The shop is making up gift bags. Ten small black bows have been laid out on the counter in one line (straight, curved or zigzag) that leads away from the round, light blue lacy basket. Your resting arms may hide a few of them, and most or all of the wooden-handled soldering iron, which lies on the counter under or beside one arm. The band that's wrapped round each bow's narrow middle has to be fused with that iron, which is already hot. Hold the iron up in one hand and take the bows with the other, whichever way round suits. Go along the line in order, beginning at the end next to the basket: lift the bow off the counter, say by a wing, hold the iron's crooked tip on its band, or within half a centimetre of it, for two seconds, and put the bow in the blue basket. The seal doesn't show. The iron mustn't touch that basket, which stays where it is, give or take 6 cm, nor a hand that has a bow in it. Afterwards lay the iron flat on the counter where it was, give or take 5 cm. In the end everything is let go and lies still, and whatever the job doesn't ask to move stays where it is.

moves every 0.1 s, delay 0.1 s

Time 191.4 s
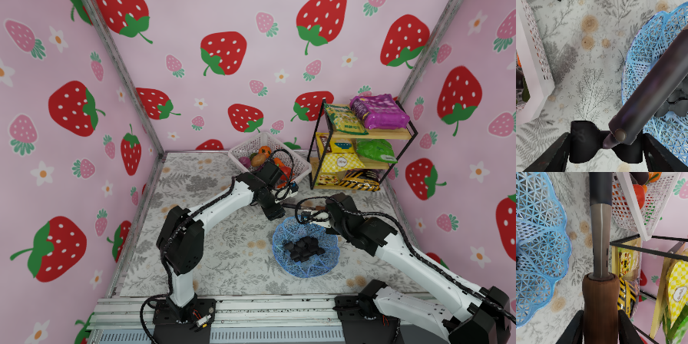C551 R561681349495569572507428570029 L519691358540590515537499407064

hold
hold
hold
hold
hold
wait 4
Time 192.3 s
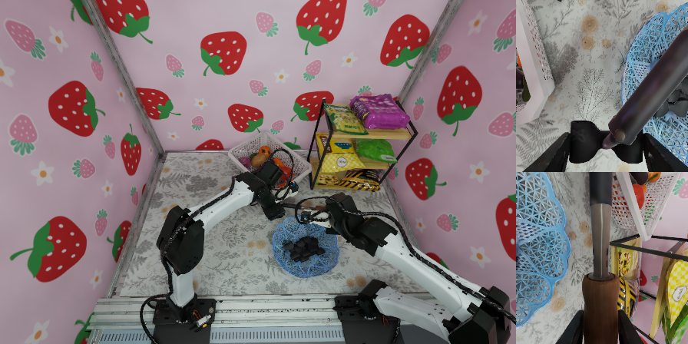C551 R561680349495569572507428569029 L519691358540590515537499407064

hold
hold
hold
hold
hold
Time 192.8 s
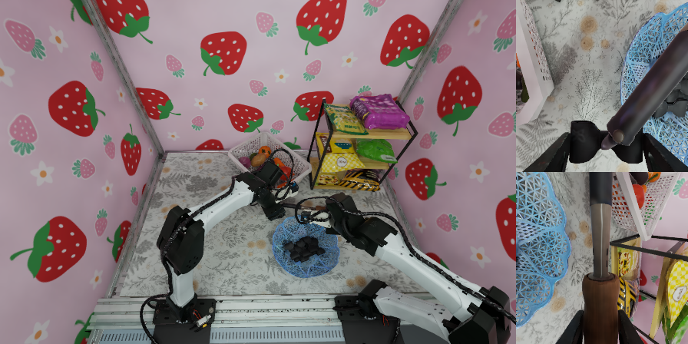C551 R561680349495569572507428569029 L519691358541590515537499407064

hold
hold
hold
hold
hold
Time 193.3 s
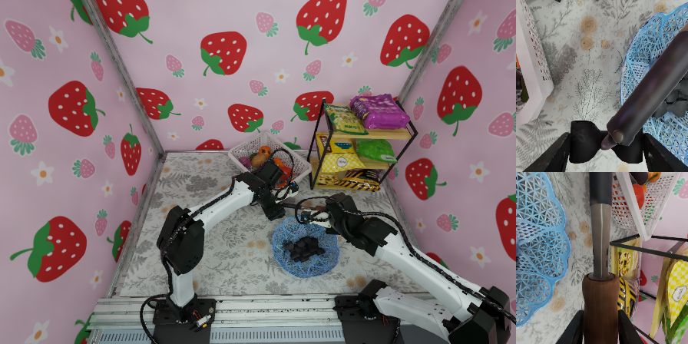C551 R561680349495569572507428569029 L519691358541590515537498407064

hold
hold
hold
L495500498500501500490
L489500496
L482499494501501499490
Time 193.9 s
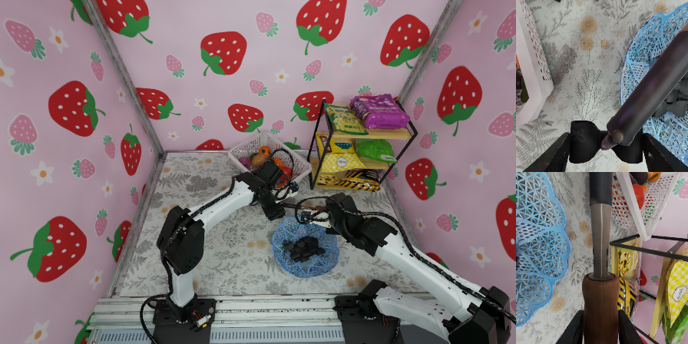C551 R561681349495569572507428569029 L519691358541590514536498407064

L476499492502500499490
L477502491
R499498501 L483506493501500501490
R499498502 L493509495
R499498502 L498512496
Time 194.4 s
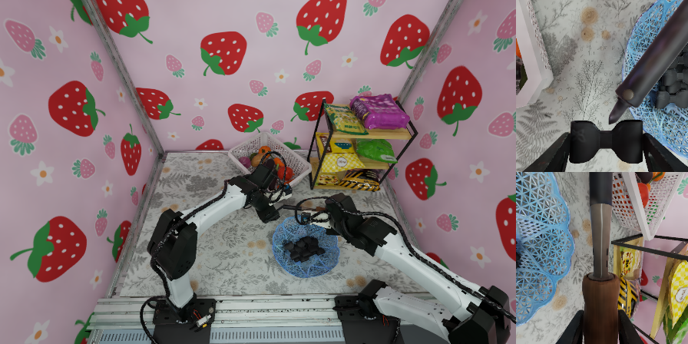C551 R561681348496570571506429570029 L514693356542589515537498407064

R499498502 L502510498499500503490
R499498502 L504510499498500504490
R499498502 L506510499497500504490
R499498501 L508506499498500504490
R499498501 L506502497498500504490
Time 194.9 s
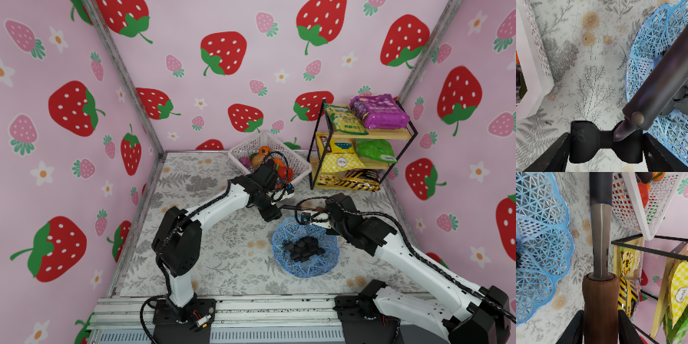C551 R561681348496570571506429570029 L517694358543589515536499407064

R499498501 L504501496497499504490
L500499496497499504490
L497497496498499504490
L495499495498499504490
L495502494498499504490
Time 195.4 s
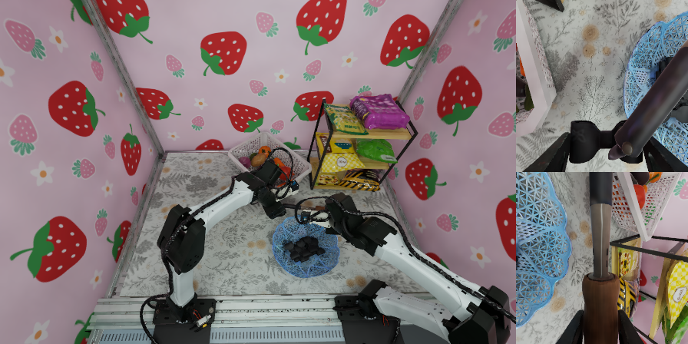C551 R560681349495569572507428569029 L520691360544588516535499406064

R501501499 L494505493498499505490
R501501499 L494505493497499505490
R501502499 L494505493497499505490
R501501499 L494505494498499504490
R502501499 L494506494498499504490
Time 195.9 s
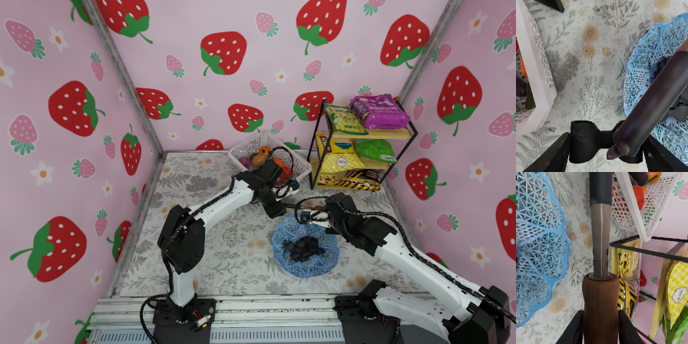C551 R560681349495569572507428569029 L520690359544589515535499407064

R502501499 L495505496499499503490
R502501499 L495504497499499503490
R502501499 L496504498
R502501499 L496503498
R502501499 L498502499
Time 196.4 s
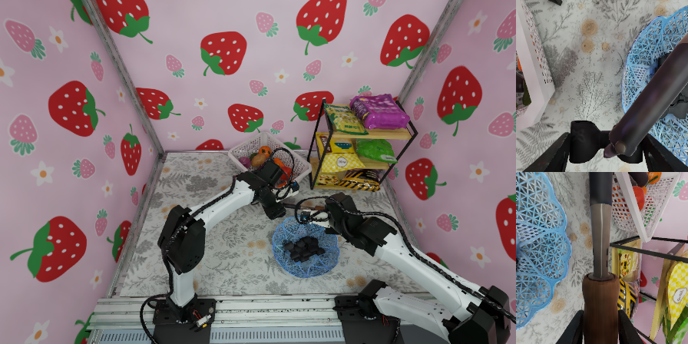C551 R560681349494569572507429570029 L519691358541590515536499407064

R502501499
hold
hold
hold
hold
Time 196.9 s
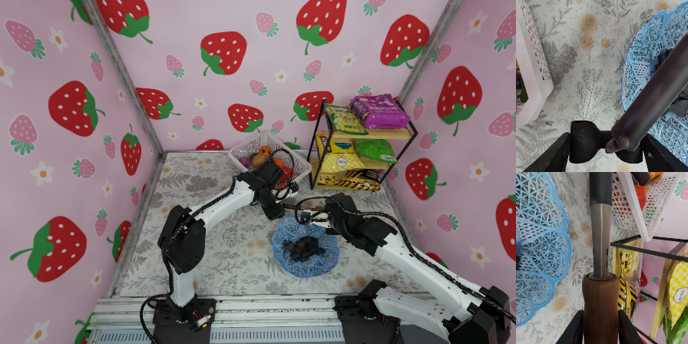C551 R560681348495570571507429570029 L519692358540591514536498407064

hold
hold
hold
hold
hold
hold
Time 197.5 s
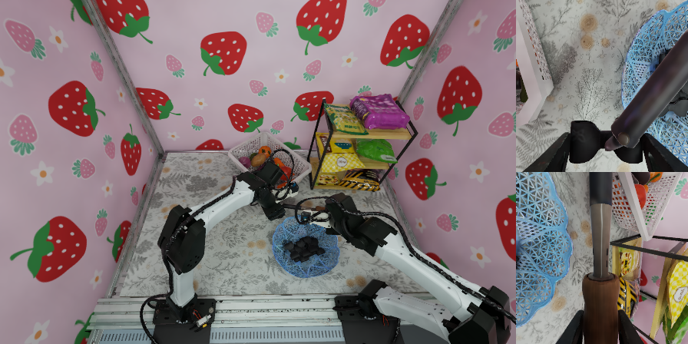C551 R561681348495570572507429570029 L519692358540591514536498407064

hold
hold
hold
hold
hold
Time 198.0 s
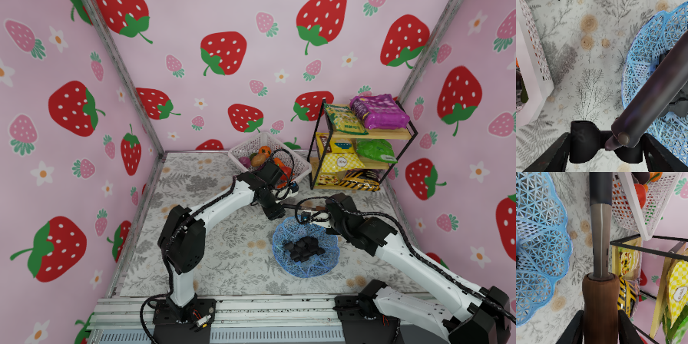C551 R561681348496570572507429570029 L519692358540591514536499407064

hold
hold
hold
hold
hold
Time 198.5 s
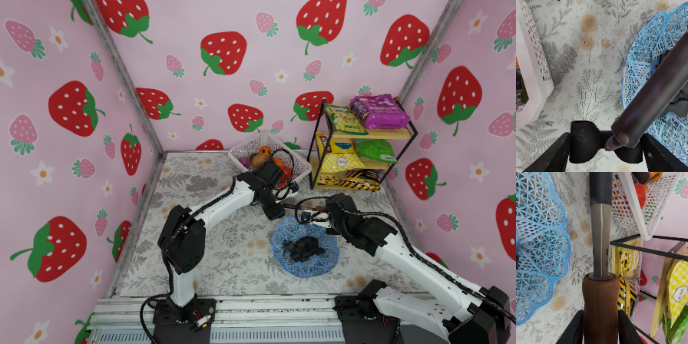C551 R561681348496570572507429570029 L519692358540590514536499407064

hold
hold
hold
R503497502499496500490
R506494504499492500490
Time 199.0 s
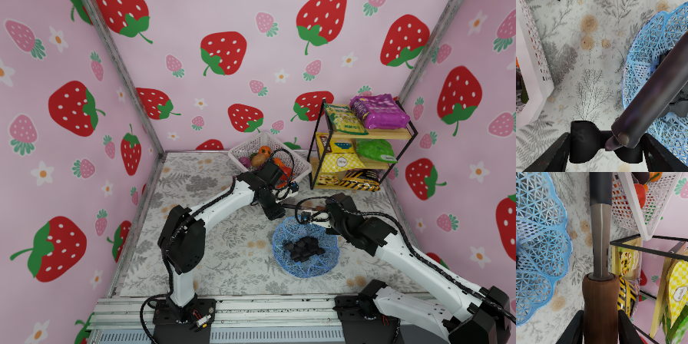C551 R561681349495570572507429570029 L519692358540590514536499407064

R527501498495502502490
R545509491492513504490
R540513483485524509490 L492503496500501500490
R527517478479530514490 L485505493
R517518474476534520490 L470504487499498501490
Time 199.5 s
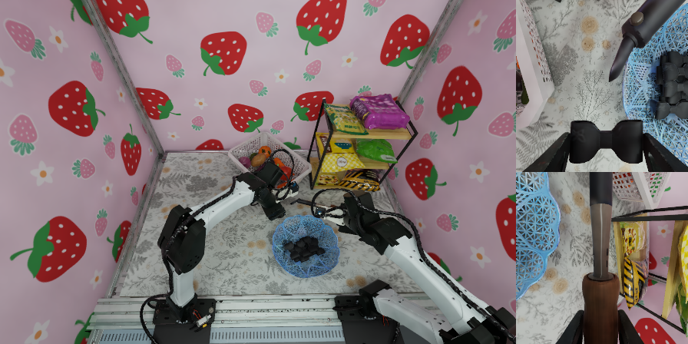C551 R574682347503574567521434572029 L519693358540591514536499407064

R517513474477539524490 L461497484499496502490
R522511473481544528490 L474492478498494504490
R522513472482546531490 L491493472497493507490
R521515473486546534490 L518500460495496512490
R519515475489546536490 L535505448493497515490
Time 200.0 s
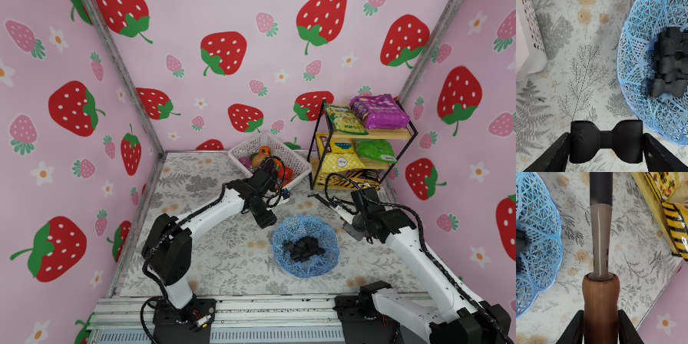C551 R583688339507589545572464559029 L511693349536592514541498409064

R520516482497541533490 L557504453496500512490
R520519486501535529490 L569508462498500508490
R520535488503525520490 L550524474499499507490
R519547491504518514490 L529536482499497507490
R508558491501508510490 L506541490499496507490
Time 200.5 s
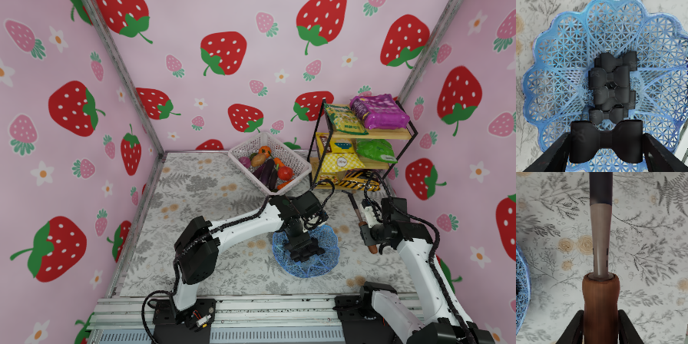C551 R596698332503591542599491512029 L538696330530595507533497406064

R497559492498502508490 L499541498499496506490
R492542500500498506490 L494537501499497506490
R492528505502497504490 L494532501499498505490
R493517506502497504490 L495522501500498504519
R492514503501497504490 L496516502500499504519
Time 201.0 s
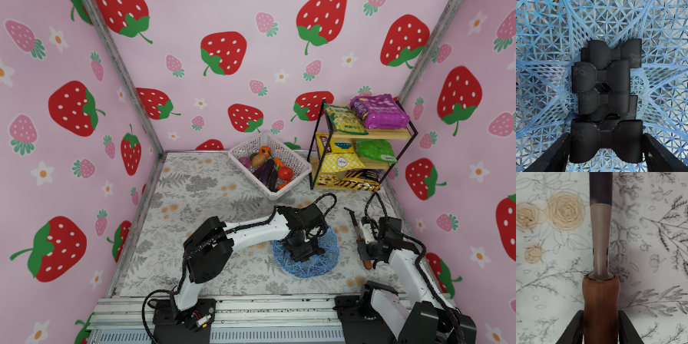C551 R598718327501593537600497504029 L538708327525597506535497406066

R492510500499497504490 L497511502501499504514
R492507499499497504490 L496511502500499504500
R491506498498497504490 L495510501500499504500
R491506497498497505490 L495509501500499504500
R491506496497497505490 L495508501500499504500
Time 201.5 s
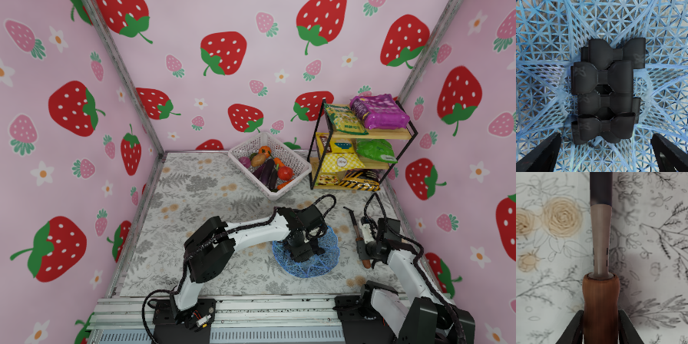C551 R598720328502592539600496504029 L538710328525597507536497407082

R491506495497497505490 L496506500
R492505495497498504490 L497503499
R493504496498498504490 L498500499
R494504495498499503521 L498500499
R495503495498499502521 L498500499
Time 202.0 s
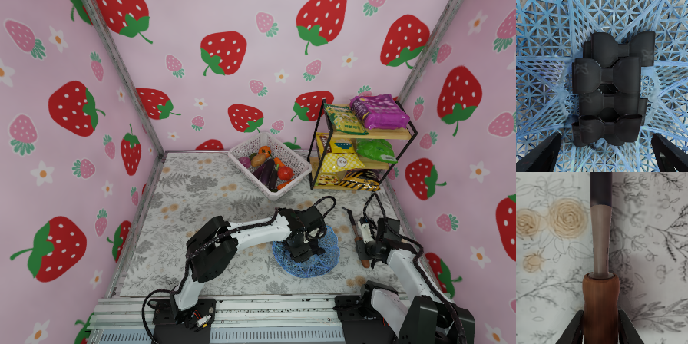C551 R597720328499592539600499506031 L537711328522597507537498407082

R498502496498500501517
R501501497
R502501497
R502501497
R502500498499501499520
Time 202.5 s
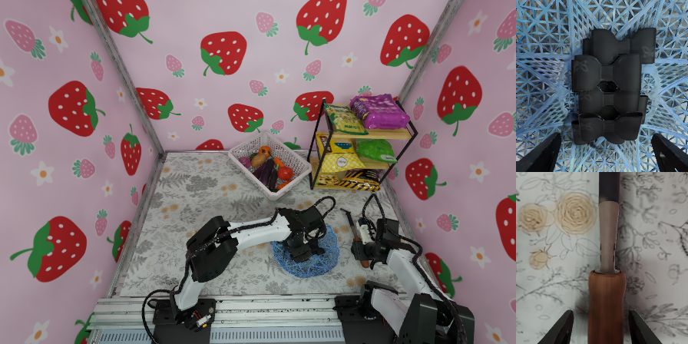C551 R596721328496592538600501507050 L537712328521597507537498407082

R502500498499501499520
R502500499499500499510
R502500500
R502499500
R502499501
